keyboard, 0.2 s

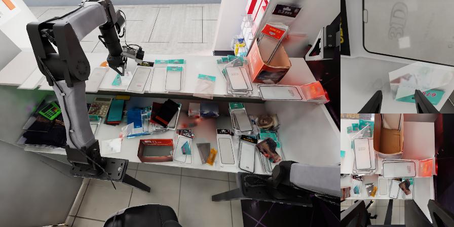R 386 248 312, 7 87 49, 99 -2 -12, 92. L -248 448 534, -2 100 -4, 1 -4 -100, 48. Camera 474, -5 84 53, 100 6 0

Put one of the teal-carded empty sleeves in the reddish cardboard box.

L> f4 x1
